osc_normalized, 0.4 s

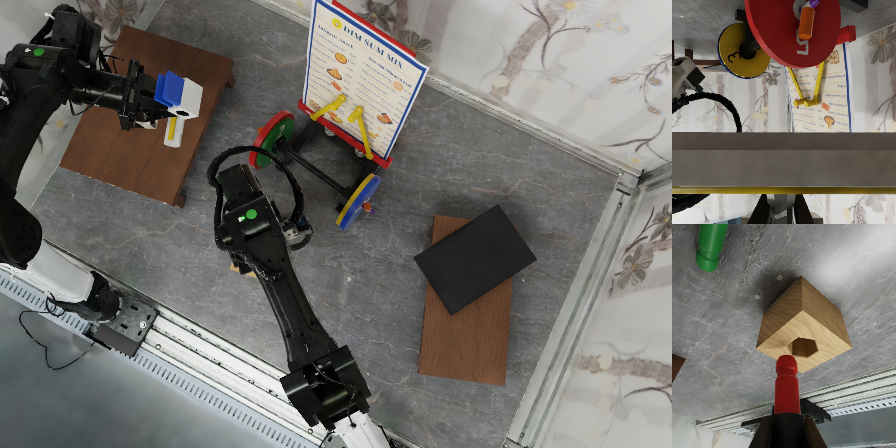R 217 97 117, -26 27 -93, -63 -77 -5, 20. L 383 277 244, 34 -88 -33, 93 37 -2, 14. Camera 203 -118 1022, 16 9 -98, 46 -89 -1

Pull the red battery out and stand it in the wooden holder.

[-0.002, 0.002, 0.003, -0.003, 0.003, -0.001, 1.00, 0.000, 0.000, 0.000, 0.000, 0.000, 0.000, 1.00]
